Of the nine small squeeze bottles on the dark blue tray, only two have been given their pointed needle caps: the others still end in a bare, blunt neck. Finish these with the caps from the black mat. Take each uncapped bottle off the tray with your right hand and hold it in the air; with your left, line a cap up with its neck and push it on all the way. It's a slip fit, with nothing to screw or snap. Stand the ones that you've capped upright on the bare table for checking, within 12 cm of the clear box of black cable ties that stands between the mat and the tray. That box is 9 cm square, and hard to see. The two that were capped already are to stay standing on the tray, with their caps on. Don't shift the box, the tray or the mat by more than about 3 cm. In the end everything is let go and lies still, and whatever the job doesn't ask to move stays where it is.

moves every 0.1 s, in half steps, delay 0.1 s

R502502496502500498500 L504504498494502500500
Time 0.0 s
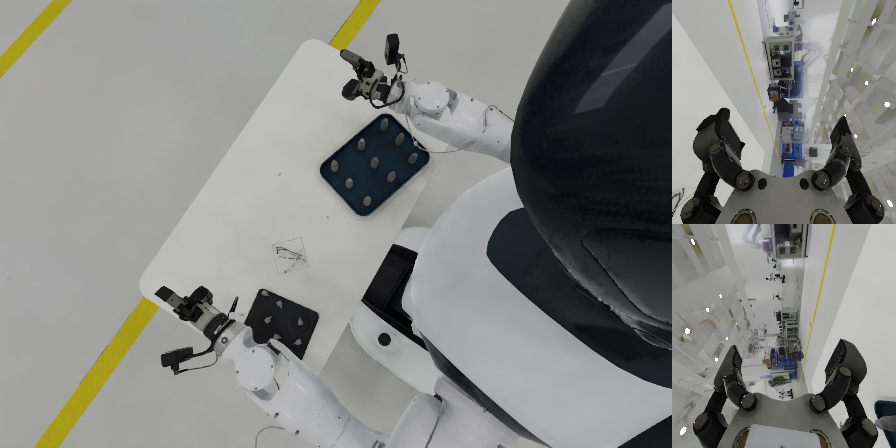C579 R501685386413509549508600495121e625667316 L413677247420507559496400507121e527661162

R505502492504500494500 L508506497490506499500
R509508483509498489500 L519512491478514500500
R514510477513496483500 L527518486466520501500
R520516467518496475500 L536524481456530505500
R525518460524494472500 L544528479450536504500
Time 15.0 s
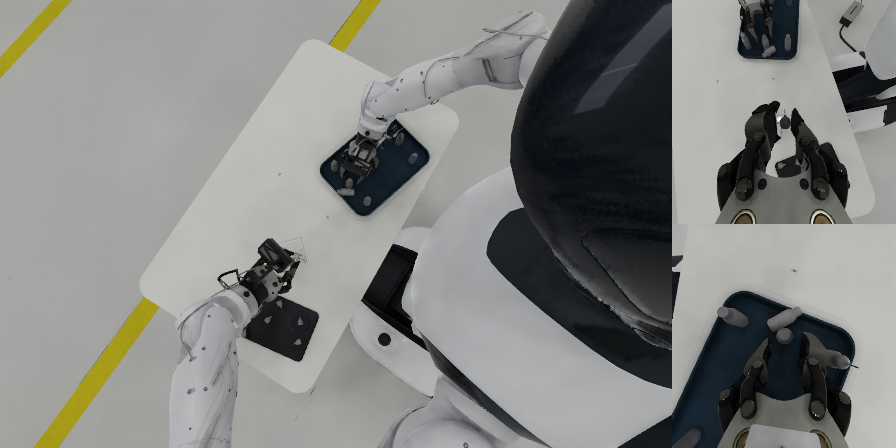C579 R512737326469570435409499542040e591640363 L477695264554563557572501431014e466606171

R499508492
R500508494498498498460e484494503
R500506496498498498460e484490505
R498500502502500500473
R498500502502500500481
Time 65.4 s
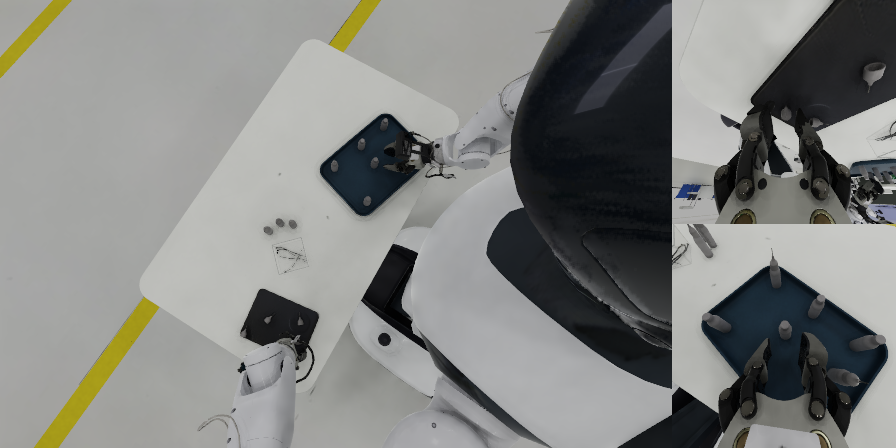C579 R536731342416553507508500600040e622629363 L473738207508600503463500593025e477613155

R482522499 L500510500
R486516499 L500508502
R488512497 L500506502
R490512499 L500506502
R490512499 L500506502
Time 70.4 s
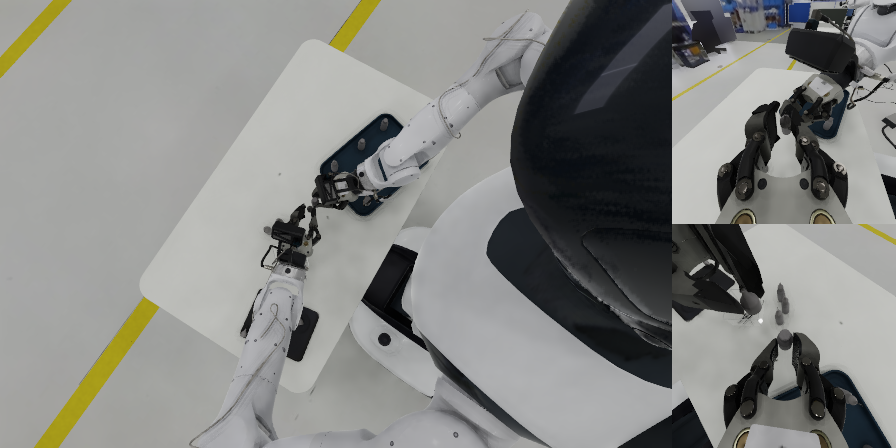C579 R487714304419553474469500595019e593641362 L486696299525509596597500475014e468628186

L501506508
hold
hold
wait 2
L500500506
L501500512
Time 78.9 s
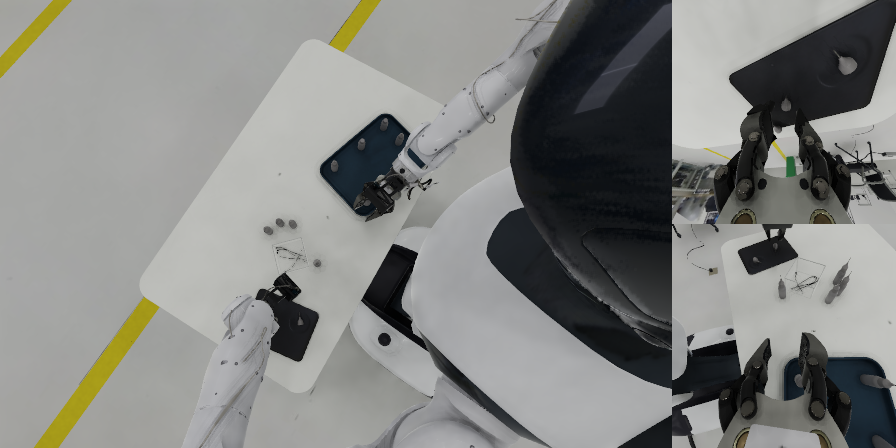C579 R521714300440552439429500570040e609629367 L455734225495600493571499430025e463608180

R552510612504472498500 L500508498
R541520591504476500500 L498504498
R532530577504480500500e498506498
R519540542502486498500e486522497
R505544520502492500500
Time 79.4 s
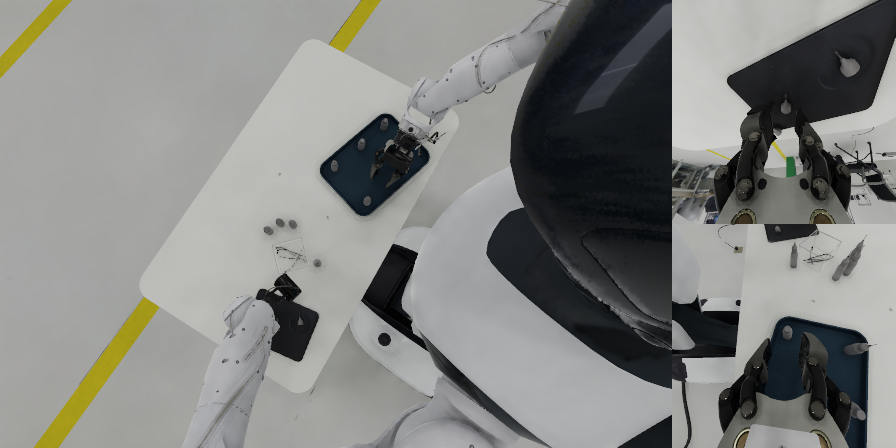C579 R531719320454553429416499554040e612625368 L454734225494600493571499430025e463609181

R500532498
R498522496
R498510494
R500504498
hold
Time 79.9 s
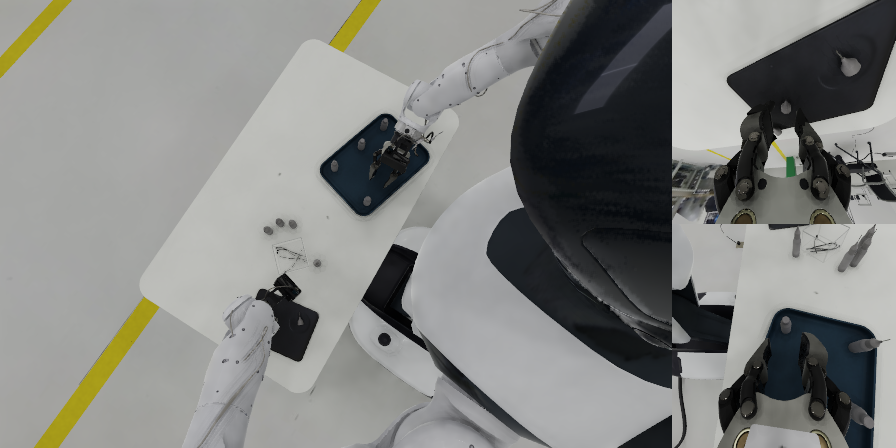C579 R531724320456553428415499552040e608629368 L454735225494600493571499430025e463610181

hold
R498508496 L502504500
R495514492 L502508500
R488530479 L502516502
R484538473 L500520502
R490528477 L502514500
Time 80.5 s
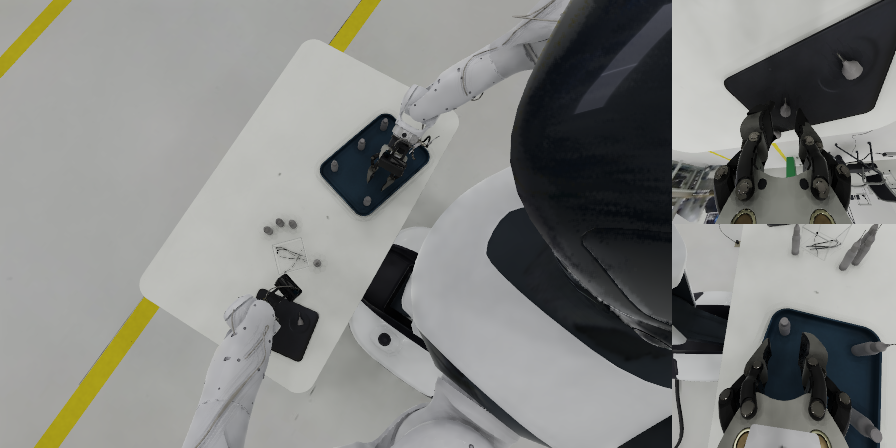C579 R528729317455553428415499552040e606631367 L455737225495600493571499429025e463611182

R491524481 L500512500
R491524485 L500510502
R493522483 L500510502
R495516488 L500508502
R495514492 L498506502
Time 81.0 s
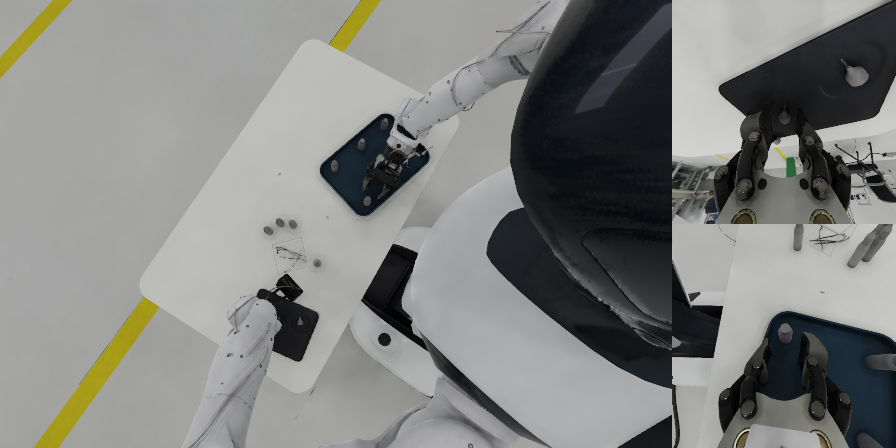C579 R527734313456553428415499552040e602636365 L455740225495600493571499429025e463612183

R495514492 L498504502
R495512492 L500504502
R497512492 L500506502
R496510494 L500504502
R496508494 L498504502
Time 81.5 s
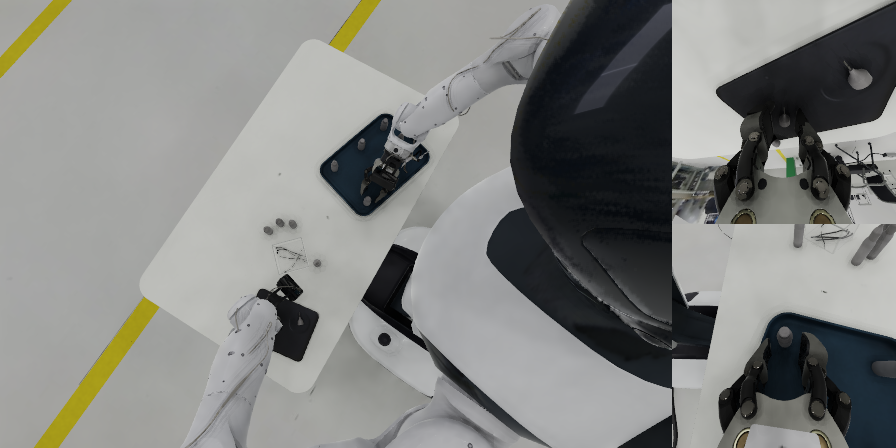C579 R525736312456553428415499552040e600638364 L455741225495600493571499429025e463613184

R498506496500502500460 L498502502502500502474
R500504498500502500460 L500502502500500502474
R500502500500500500473 L502500502500500500485
R500500500500500500482 L502500502500500500486
R500500500500500500482 L500500502500500500486
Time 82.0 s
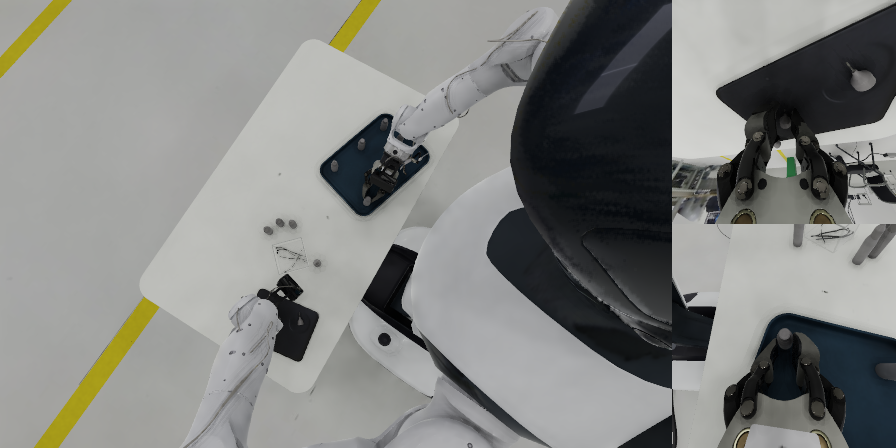C579 R525737311455553428415499552019e600638364 L455741225494600493571500429014e463613184

R500500500500500500482 L500500502500500500486
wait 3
R500496500 L500488500
R500490500 L500476500
R498474500 L500448502502498498490
R494462502 L502426506
R478452500500510500490 L506402527513494491490
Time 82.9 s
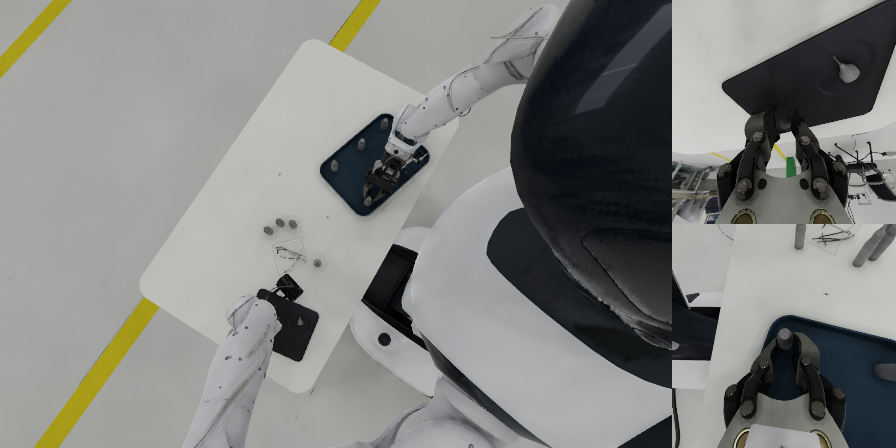C579 R525733310456554428415500552019e601637365 L455733225495600493571498430014e464608179

R466448497500518500490 L515390545521490484490
R449448490500524502490 L520394562530486478490
R437452489500530502490 L526408576534484474490
R429458485498534502490 L530426580538482473490
R431466483498534502490 L532436585542480471490e517506465
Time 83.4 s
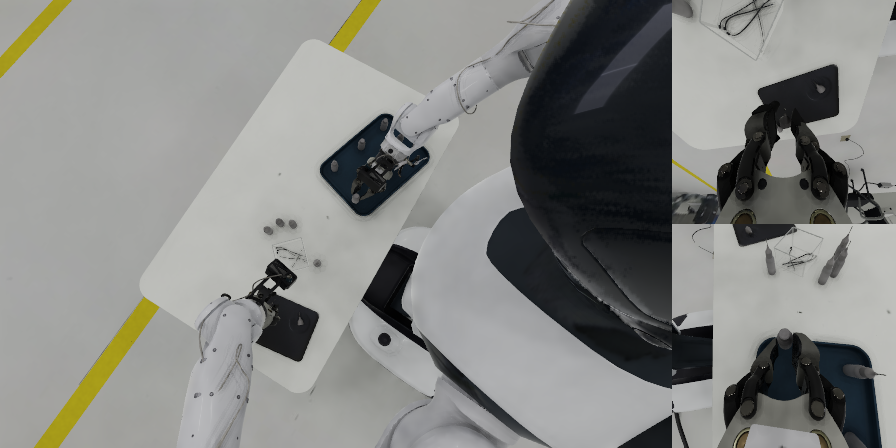C579 R510722309438554443432499574019e604635366 L463708243518596523580500440014e467601168

R431470479498534502490 L534446581542480471490e516516469
R430472477498534502490 L534454581544480471490
R436474477498530502490 L534462579546480471490
R441476478498528502490 L533468575546480473490
R449480482498524502490 L533474573548482473490
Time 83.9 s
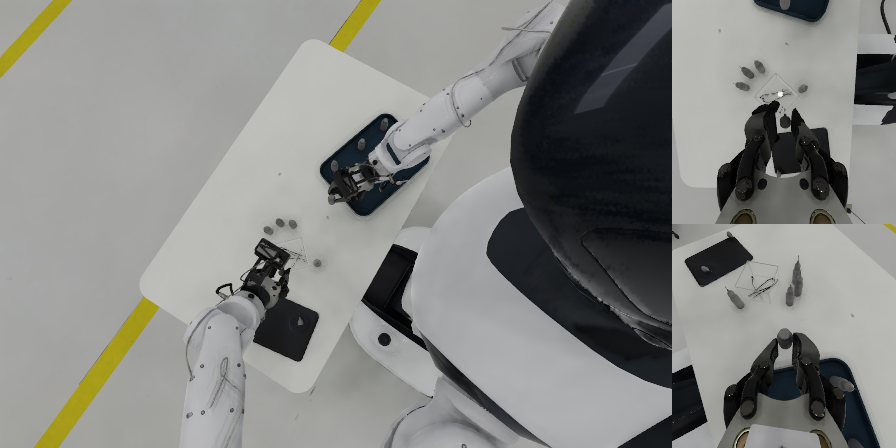C579 R494717306424554464457499590019e600639363 L473696265532570564589500455014e469606165

R457480481498520502490 L535478573550482476490
R465484485498516500490e487524485 L537488573550482478490
R471486486498512500490e489522485 L541492573550484478490
R480492493500508502490 L537498569546486481490
R486494493500506502490 L537502569543488483490e505582542
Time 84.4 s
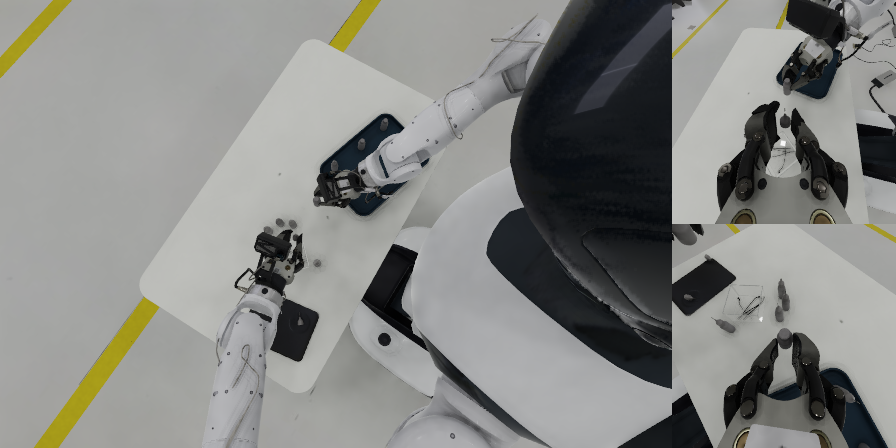C579 R487714304420553473467499594019e597643361 L480692283530532590595501468014e469616170

R494496496 L533508565537490487490e509582547
R496496496 L529514562529490490490
L522520552517494493490
L517524543508498497490
L506520527
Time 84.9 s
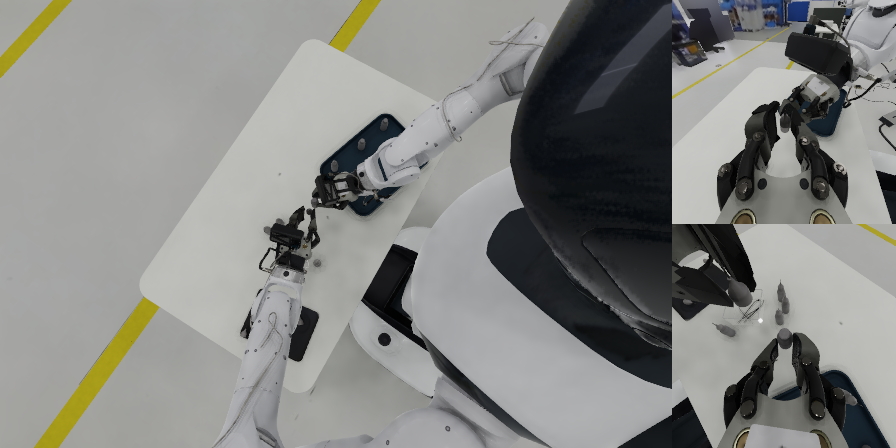C579 R487714304420553474468499595019e596644360 L486695297526509596597500474014e470631180

L505512518
L499504508
hold
hold
hold
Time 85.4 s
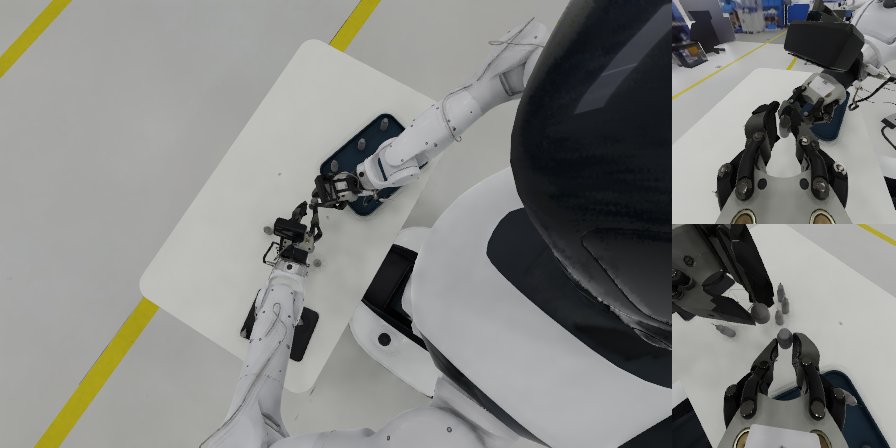C579 R487714304419553474469499595019e596644360 L487697299526509596597500474014e471633184

L500500506
L501502512
L505504520
L507506521
L507504519
L503504512
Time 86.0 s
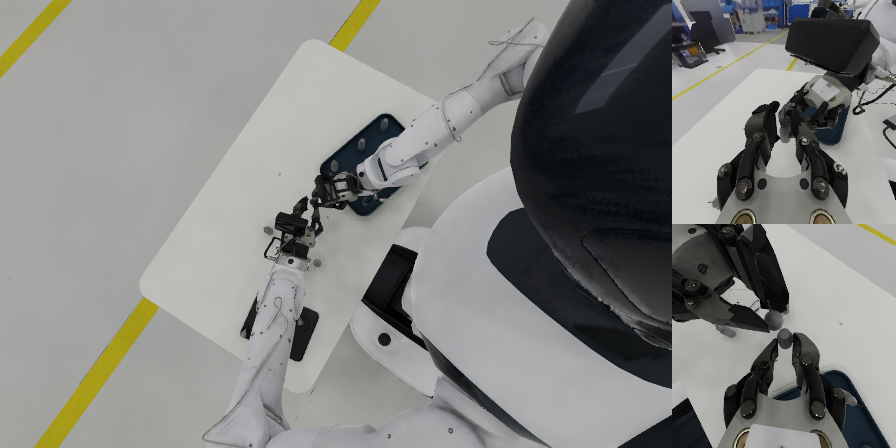C579 R487714304419553474469499595019e596644360 L487697303525508596597500474014e471635187

L501508510
L502512506
L504512506
L502510504
L502510502
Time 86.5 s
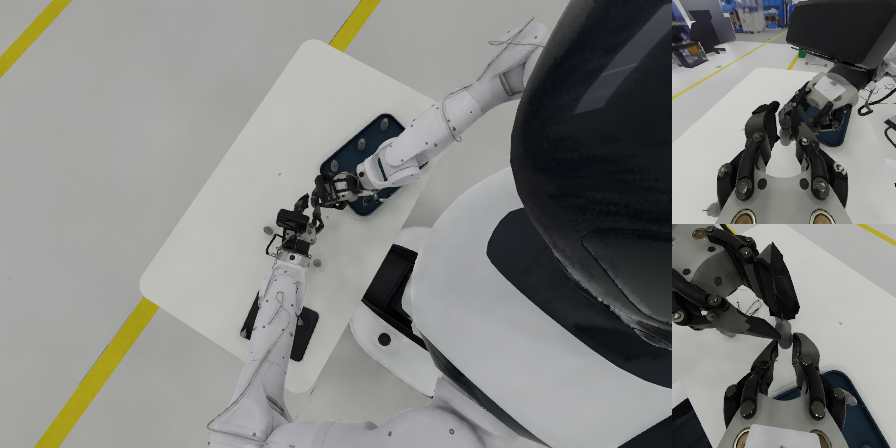C579 R487714304419553474469499595019e596644360 L487700305525509596597500475014e471636189

L502506500
L502502498
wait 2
L502502498
L502504498
L502508498
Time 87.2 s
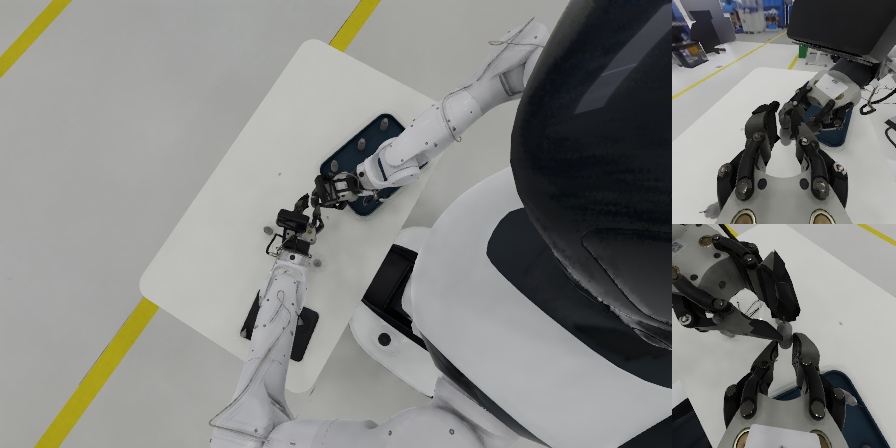C579 R487714304419553474469499595019e596644360 L487701305525508596597500475014e472637190

L504510500
L504512500
L502512500
L502510498
L502510498
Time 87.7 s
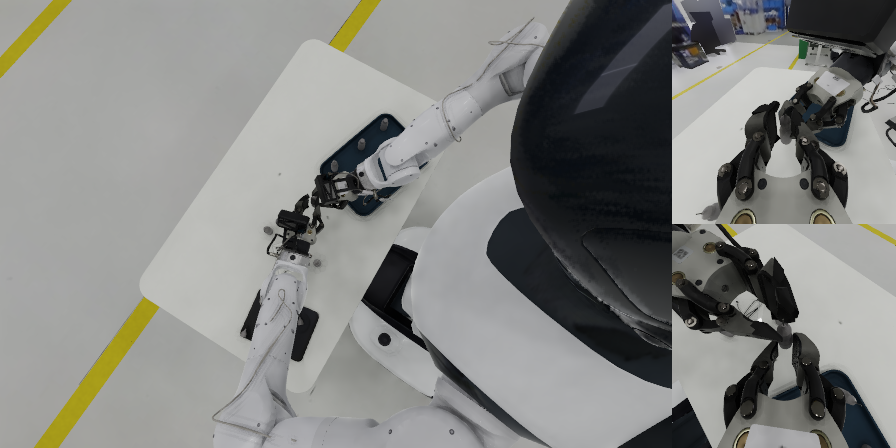C579 R487714304420553474469499595019e596644360 L487702305525507596597500475014e472638190

L502508498
L502508498
L502508496
L502508496
L502508498
L502506498
L502506498
L502506498
L502506498
L502506498
L502506498
L502492498
L502478498
R502504504 L500476500
R504508506 L500482502
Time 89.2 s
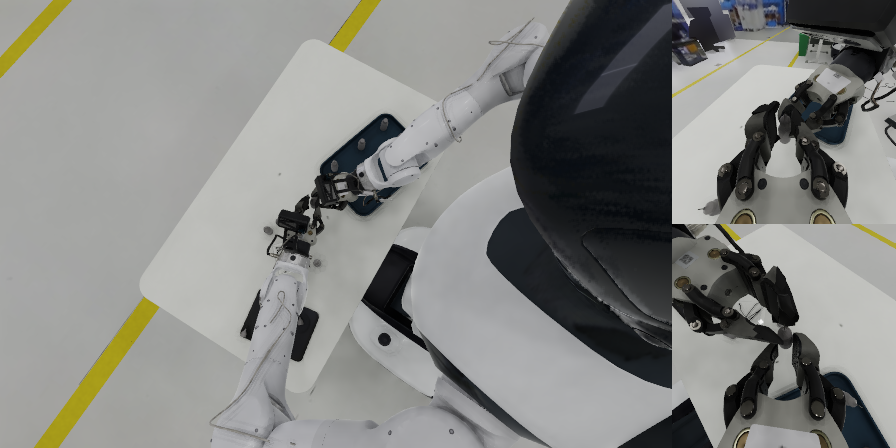C579 R486712303419552473468499595019e596644360 L487701305525510596597500475014e472637189

R504510506 L502490502
R504510506 L502492504
R504508506 L502494504
R504506504 L502496502
R502504502 L502496502
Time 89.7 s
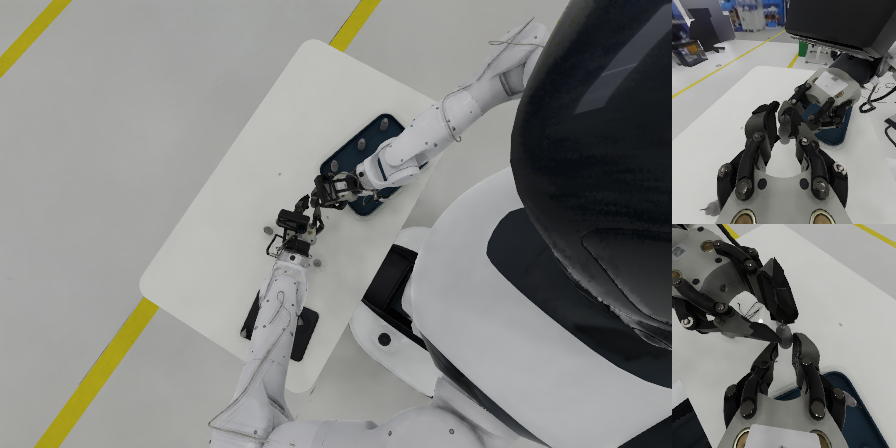C579 R487713304419553474469499595019e596644360 L488701305525509596597500475014e471637189

L500496502
L500494502
L500494502
L500494502
L500496502
L500496502
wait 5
L500500502
L500502502
L500504502
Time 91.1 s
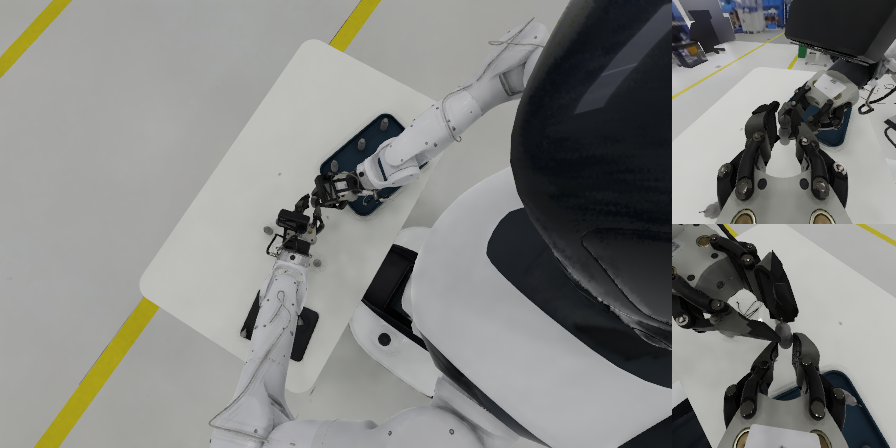C579 R487714304419553474469499595019e596644360 L488700305526508596597500474014e472637190

L498508500
L500510500
L500514498
L500516498
L500512498
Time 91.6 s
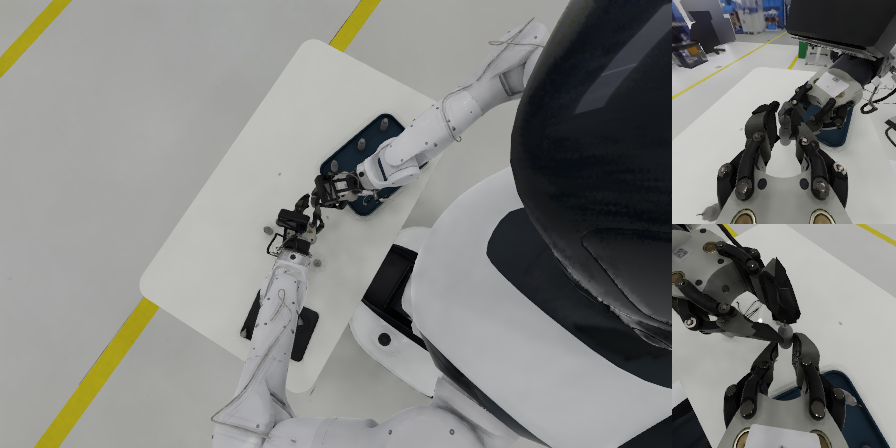C579 R487714304419553474469499595019e596644360 L487702306525508596597500475014e472638191

L500510498
L500508498
L500508496
L500508496
L500508496
L500508498
L500506498
R498496500 L498504498
R498496500 L498504498
L498504498
L498504498
L498504498
L498504498
L498504498
L498504498
L498504498
L498504498
L498494498
L498486498
L498472496
